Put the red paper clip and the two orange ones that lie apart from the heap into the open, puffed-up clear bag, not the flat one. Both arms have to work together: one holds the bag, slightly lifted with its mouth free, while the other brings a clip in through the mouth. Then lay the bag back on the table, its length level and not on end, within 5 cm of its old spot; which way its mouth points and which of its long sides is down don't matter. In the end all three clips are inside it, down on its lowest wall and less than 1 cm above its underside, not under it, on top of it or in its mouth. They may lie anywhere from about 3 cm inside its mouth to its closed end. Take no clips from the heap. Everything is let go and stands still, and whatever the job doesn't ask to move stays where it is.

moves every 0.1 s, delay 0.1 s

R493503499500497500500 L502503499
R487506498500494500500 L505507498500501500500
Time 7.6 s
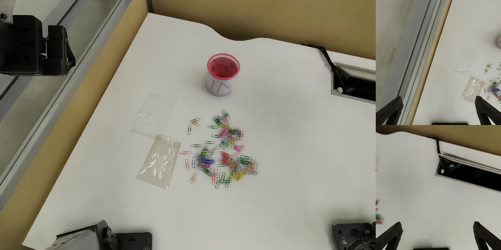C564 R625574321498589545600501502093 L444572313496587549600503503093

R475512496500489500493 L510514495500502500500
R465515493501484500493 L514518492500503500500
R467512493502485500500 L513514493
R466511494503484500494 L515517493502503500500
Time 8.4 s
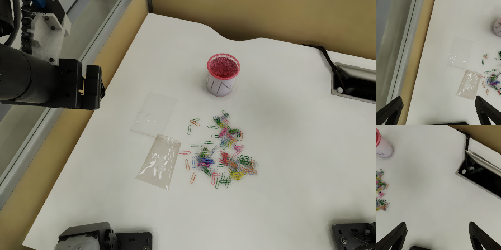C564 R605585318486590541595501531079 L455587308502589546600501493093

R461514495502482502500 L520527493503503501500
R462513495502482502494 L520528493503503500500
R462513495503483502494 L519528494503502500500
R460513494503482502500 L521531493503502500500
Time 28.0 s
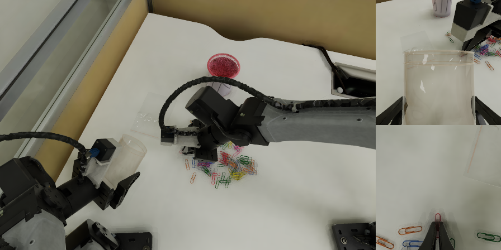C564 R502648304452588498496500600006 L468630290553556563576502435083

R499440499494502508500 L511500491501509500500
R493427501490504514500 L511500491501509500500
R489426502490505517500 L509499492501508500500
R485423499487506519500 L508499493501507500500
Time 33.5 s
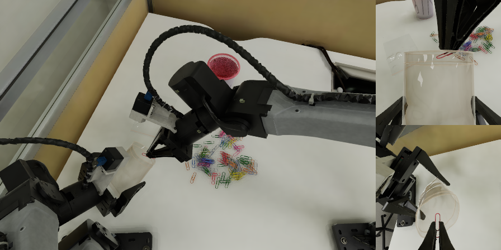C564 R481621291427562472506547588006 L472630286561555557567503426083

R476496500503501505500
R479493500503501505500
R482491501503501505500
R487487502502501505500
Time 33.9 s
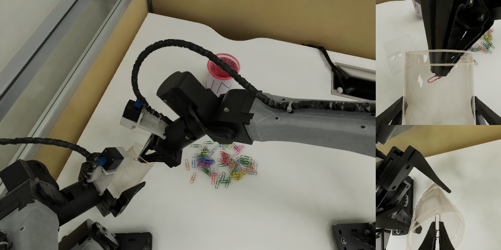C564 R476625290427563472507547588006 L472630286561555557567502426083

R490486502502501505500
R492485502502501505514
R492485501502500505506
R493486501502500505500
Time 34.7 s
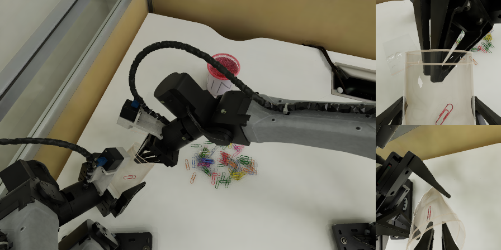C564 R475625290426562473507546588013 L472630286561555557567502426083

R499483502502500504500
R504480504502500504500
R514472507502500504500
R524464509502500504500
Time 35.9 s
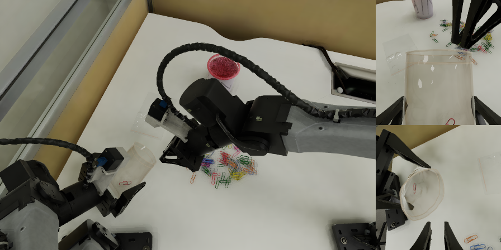C564 R491626291434575495538539584020 L472630286561555557567502426083

R518489510507529493505
R519490510507529492500
R520492509507529492506
R520493509507530492500
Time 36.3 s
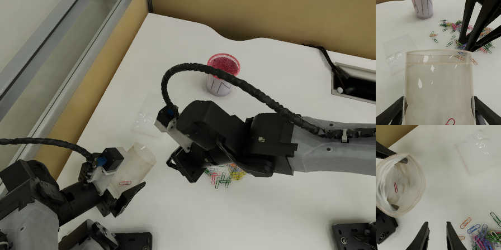C564 R496629291445583513561529574026 L472630286561555557567502426083

R518493509507530492505
R517493510507530491500
R516500511507530491500
R516509511507529491500
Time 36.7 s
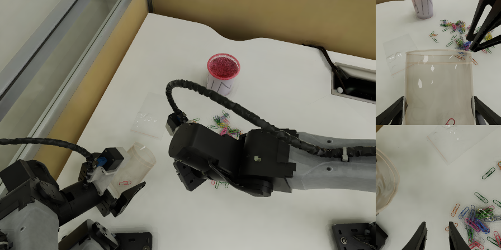C564 R501630291460587529580518557031 L472630286561555557567503426083

R516510509505522492500
R513510508505520493500
R506504509506518496500
R502502508506516497500
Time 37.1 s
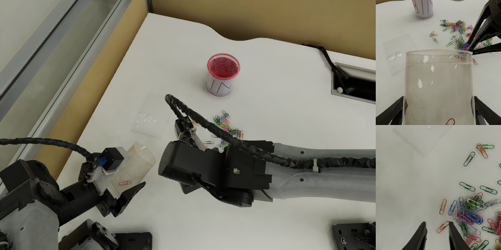C564 R505638291476590537591508540031 L472630286561555557567503426083

R502499506505511498500
R503498506505510498500
R502495506505509499500
R500496506505509499500
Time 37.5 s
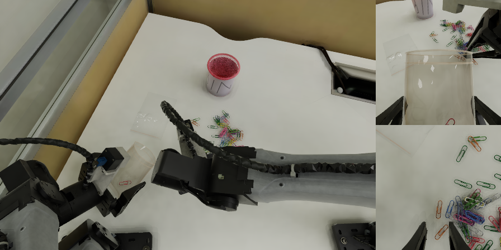C564 R506641291483590540595504532031 L472630286561555557567503426083

R500496505504508499500
R501497505504508499500
R501497505504508498500
R501495504504506499500
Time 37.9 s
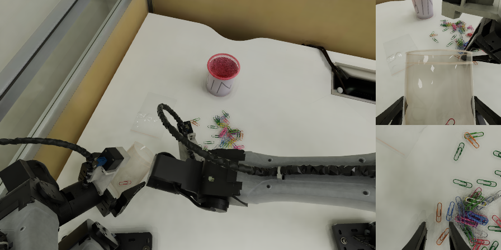C564 R505644292487590542597502526031 L472630286561555557567503426083

R500493504504505499500
R501492504504504500500
R500490504504503500500
R500490504504502500500
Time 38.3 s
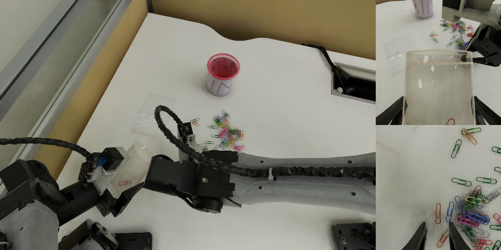C564 R505645292489590542597501523031 L472630286561555557567503426083

R500490504504502500500
R499490504504501501500
R499490504504501501500
R499490504504501501500
R499490504504501501500
R499490504504501501500
R499490504504501501500
R499490504504501500500
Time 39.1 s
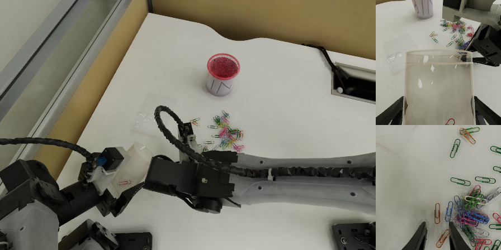C564 R506645292490590543597500522031 L472630286561555557567503426083

R499491503504501501500
R499492503
R499493502
R499493502
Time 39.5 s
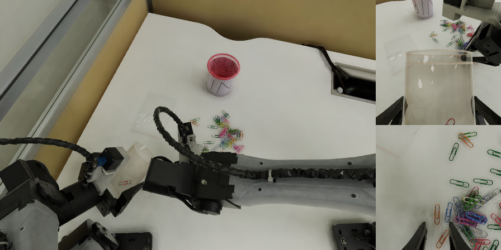C564 R506644292490589545598500522031 L472630286561555557567503426083

R499494502
R499494502
R499494502
R499494501
R499494502
R499494501
R499494501
R499494501
R499494501
R499494501
R499494501
R498499504500501501495
R496503508500502501495
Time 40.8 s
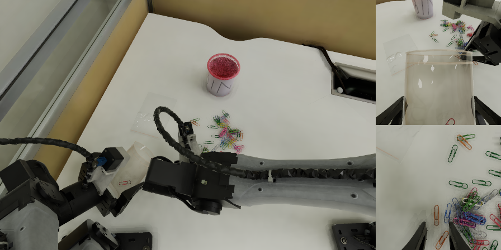C564 R506644292490588546598499522029 L472630286561555557567503426083

R496508508500502501494
R496513507500501500494
R499516505500501499494
R501518504499501499494
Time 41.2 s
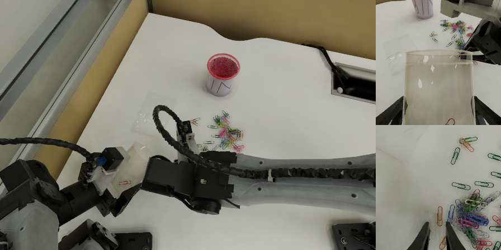C564 R504644293489588546598501521021 L472630286561555557567503426083

R501517504500501499494
R502518504500501499495
R504521504
R506524503499501497500
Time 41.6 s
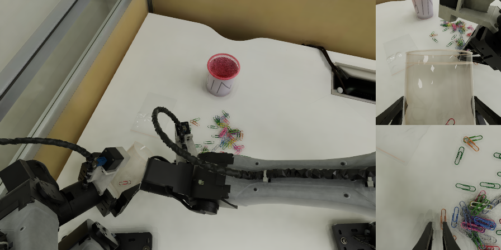C564 R503645293487588547598503521015 L472630286561555557567503426083

R507523503499501497500
R507519503499501497500
R507516503499501497500
R506514503499501497500
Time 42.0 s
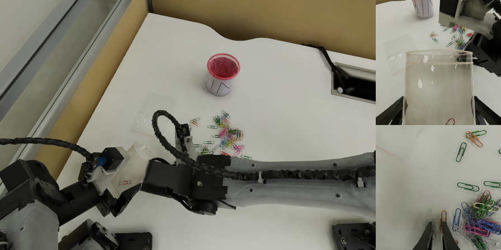C564 R503647293488588547598502521015 L472630286561555557567503426083

R507515503499501497500
R507514503499501497500
R507514503499501497500
R507515503499501497500
R507515503499501497500
R507515503499501497495
R507515503499501496495
R508515503499501496495
R507513502499501497495
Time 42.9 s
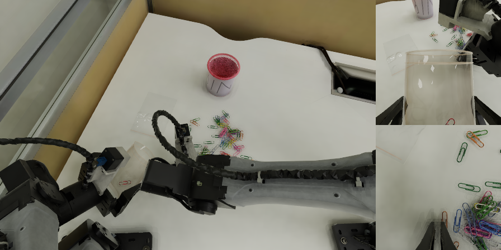C564 R503648293488588547598502521008 L472630286561555557567503426083

R506511501499501497495
R506511501498500497500
R506511500498500497500
R506511500498500497500
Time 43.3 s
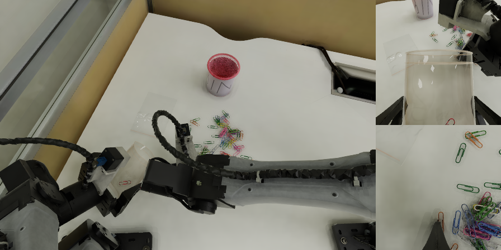C564 R503648294488587547598502521000 L472630286561555557567503426083

R506511500498500497500
R506511500498500497500
R506511500498500497500
R505511500
R505511500
R505510500
R505510500
R505510500
R505510500
R505510500
R502502500499500500500
R500495500500500502500
R498487501500500503500
R497480501501500504500
R496480501501500504500
R496480501501500505500
R496480501501500505526
R496480501501500505526
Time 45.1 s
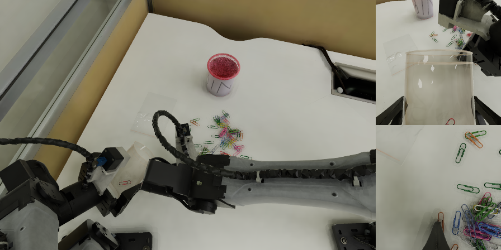C564 R503648294487587547598503521009 L472630286561555557567503426083

R497481501501500504516
R498481500501500503500
R496482499501500503500
R496482499501499504500
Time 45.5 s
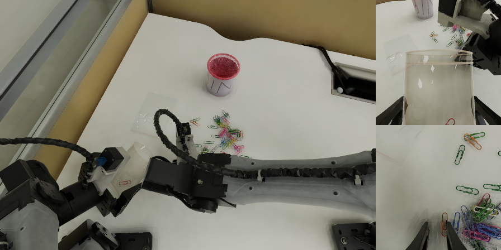C564 R503648294488587547598503520025 L472630286561555557567503426083

R495481499501499504500
R494481499501499504500
R493480500501500505500
R493481499501500505500
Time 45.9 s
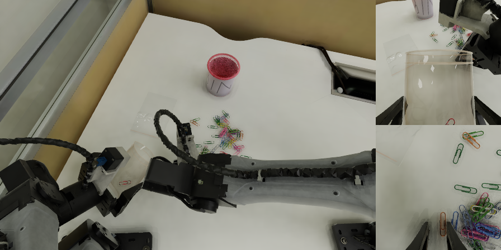C564 R504648294488587547598502520025 L472630286561555557567503426083

R493481499501500505500
R493480499501499505500
R493480500501499505500
R493481499501499505500
R493480499501500505500
R493481499501500505500
R493480499501500505500
R493480499501499505500
R493480499501499505500
R493480499501499505500
R493481499501500505500
R493481499501500505500
R493483499501500504500
R494486499501499503500
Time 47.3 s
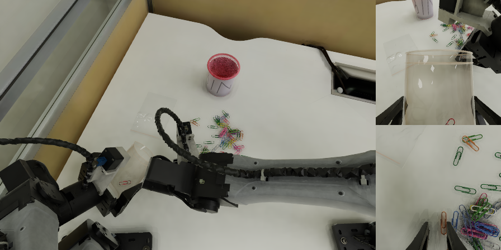C564 R503646294487587548598503520025 L472630286561555557567503426083

R494487499501499503500
R494487499501499503500
R494487499501500503500
R494487499501500503500
R494487499501500503500
R494487499501499504500
R493487499501499504500
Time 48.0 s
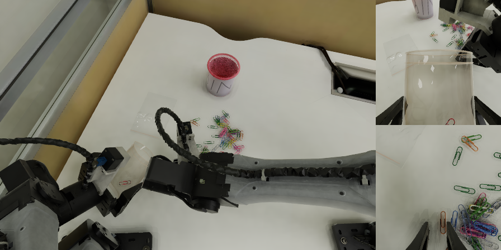C564 R504646294488587547598503520025 L472630286561555557567503426083

R494488500501500504500
R495490499
R495491499
R495491499
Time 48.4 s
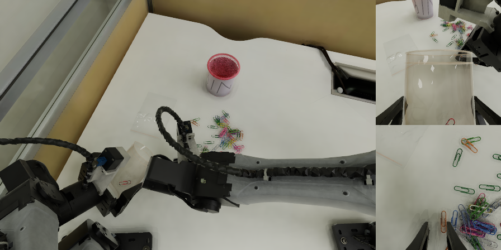C564 R503645294487587548598504520025 L472630286561555557567503426083

R496493502500500502495
R497495504500501502495
R498497505
R498497505500501501500
R499499506500501501495
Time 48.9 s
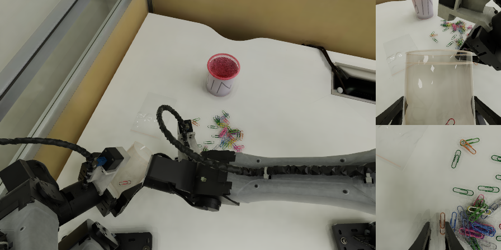C564 R504645295487587548598504519021 L472630286561555557567503426083

R499501506500501500495
R498501504
R498501503
R497501501
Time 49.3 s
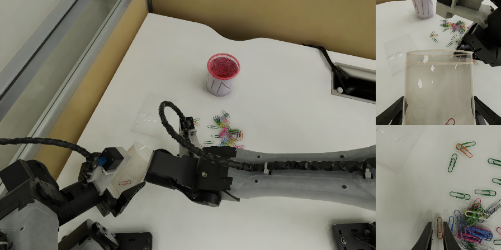C564 R505645297488587548598504518016 L472630286561555557567503426083

R497501501
R497501500
R497501500
R497501500
R497501500
R497501501
R497501500
R497501500
R497501500
R497501501
R497501500
R497501500
R498502500
R498502500
R498502500
R498502500
R498502500
R498502500
R498502500
R498503500
R499503500
R500504500
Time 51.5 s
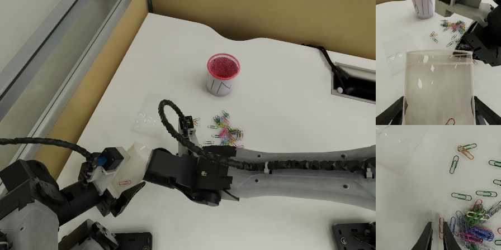C564 R504645297487587548598505518016 L472630286561555557567503426083

R500504500
R502508499500500498500
R504512499499500497500
R504516499499500496500
R505518499499500495500
R505516499499500496500
R504514499499500497500
R503513499499500497500
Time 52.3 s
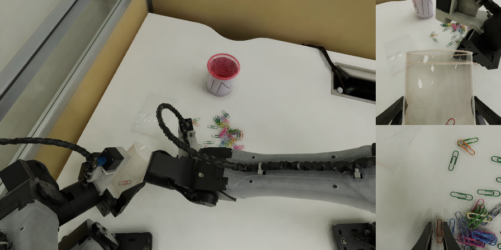C564 R504648297489587548598502518016 L472630286561555557567503426083

R504513499499500497500
R505515499499500496500
R505516499499500496500
R505516499499500496500
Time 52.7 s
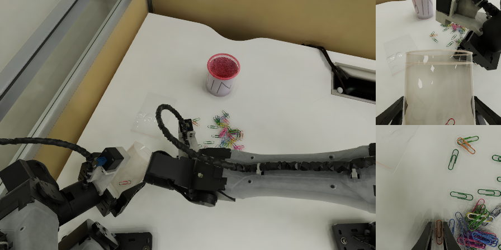C564 R505648297490587548598502518016 L472630286561555557567503426083

R504515499499500496500
R505515499499500496500
R505515498499500496500
R506516498499500496500
R505516498499500496500
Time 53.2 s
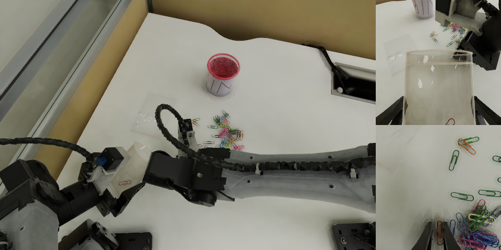C564 R504648297490587548598502518016 L472630286561555557567503426083

R506515498499500496495
R506515498499500496495
R505515498499500496495
R505515498498500496495
R505515498498500496495
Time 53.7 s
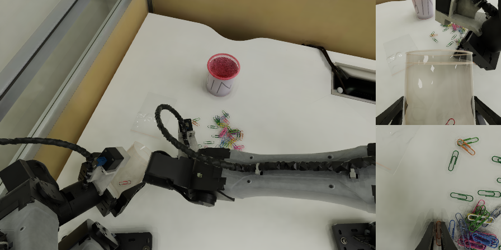C564 R504648297490587548598501518008 L472630286561555557567503426083

R506515497498500496495
R506515497498500496495
R506515497498500496495
R506515497498500496495
